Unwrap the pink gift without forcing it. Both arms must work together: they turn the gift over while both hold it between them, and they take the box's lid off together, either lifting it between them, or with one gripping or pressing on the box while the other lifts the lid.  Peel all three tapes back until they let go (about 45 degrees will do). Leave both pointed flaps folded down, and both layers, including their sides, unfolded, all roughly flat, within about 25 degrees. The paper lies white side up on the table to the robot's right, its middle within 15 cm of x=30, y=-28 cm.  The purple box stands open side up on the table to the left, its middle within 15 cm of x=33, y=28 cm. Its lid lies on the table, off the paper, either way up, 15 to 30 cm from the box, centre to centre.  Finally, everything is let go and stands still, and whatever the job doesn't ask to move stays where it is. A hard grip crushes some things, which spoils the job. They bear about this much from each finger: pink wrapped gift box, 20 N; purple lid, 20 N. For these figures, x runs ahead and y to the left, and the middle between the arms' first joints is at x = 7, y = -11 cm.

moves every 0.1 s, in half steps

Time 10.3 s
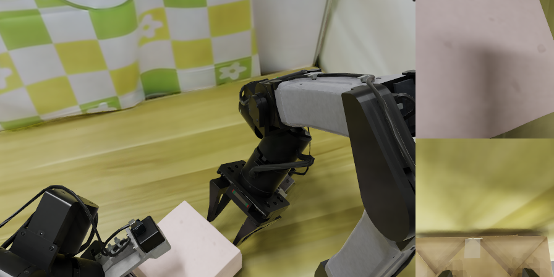C555 R504673328454579460566500424053 L475674303559580513548478415000

R512506514504498493500 L491510492
R512508508502498491500 L494506495
R512508505504498493500 L496502496
R507506504503498494500 L497502495
R506502503 L497502495
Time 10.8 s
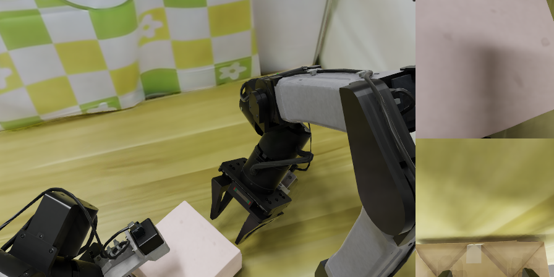C555 R505674329457581461566499425053 L475674303559580513548478415000

L497502495
L497502495
L497502495
L498502496
hold
